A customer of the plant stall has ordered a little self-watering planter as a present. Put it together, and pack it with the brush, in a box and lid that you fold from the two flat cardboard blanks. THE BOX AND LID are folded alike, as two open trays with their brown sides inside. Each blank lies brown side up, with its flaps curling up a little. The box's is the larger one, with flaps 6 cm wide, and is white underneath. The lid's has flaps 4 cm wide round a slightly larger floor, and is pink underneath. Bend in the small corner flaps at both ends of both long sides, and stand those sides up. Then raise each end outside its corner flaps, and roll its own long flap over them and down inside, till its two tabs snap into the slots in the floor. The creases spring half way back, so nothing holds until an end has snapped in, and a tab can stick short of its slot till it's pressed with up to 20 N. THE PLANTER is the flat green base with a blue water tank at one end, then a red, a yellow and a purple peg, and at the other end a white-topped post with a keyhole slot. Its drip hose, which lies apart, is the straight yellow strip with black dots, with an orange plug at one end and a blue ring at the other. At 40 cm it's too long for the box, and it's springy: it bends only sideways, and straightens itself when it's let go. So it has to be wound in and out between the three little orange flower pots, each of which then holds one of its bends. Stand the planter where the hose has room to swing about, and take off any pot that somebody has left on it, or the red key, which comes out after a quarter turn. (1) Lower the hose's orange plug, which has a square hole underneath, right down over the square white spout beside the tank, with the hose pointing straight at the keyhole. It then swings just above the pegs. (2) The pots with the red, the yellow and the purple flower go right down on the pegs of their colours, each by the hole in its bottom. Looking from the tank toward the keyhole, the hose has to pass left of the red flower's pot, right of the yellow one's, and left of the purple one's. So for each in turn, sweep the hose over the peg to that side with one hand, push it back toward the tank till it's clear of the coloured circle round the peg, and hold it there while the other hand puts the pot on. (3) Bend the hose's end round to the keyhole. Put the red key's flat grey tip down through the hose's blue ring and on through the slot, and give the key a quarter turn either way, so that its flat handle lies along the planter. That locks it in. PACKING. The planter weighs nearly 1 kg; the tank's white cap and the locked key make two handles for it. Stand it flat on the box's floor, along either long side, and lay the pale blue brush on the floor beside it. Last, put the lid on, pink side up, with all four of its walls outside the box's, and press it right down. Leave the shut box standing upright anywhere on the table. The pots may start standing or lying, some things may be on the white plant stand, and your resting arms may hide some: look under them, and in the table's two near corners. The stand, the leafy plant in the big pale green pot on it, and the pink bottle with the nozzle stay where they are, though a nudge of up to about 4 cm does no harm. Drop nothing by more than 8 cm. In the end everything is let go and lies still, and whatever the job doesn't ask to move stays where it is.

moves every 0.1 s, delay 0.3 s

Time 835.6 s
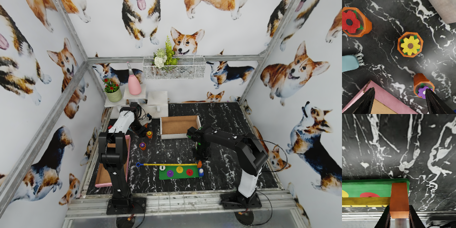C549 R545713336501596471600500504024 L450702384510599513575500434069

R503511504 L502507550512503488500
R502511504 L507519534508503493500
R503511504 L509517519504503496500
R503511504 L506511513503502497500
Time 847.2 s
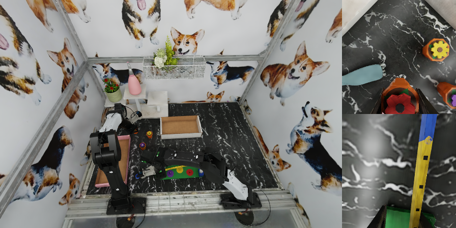C549 R483721319488599494468502595036 L439703391530591529572498431041

R538488476504465500500
R538489476504464499500
R524489486504474500500
R512490495503485501500
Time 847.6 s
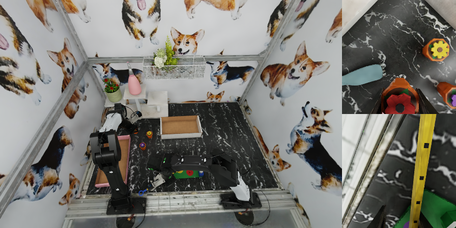C549 R496721310494600492440503580036 L439703391530591529572498431041

R504491501502493502500
R503492501502497501500
R503491501
R503491501
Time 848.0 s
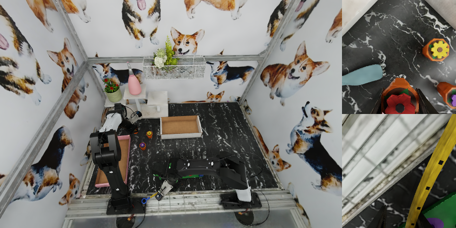C549 R503720305497600493423502563036 L439703391530591529572498431041

R503491501
R503491500
R503491500
R503491500
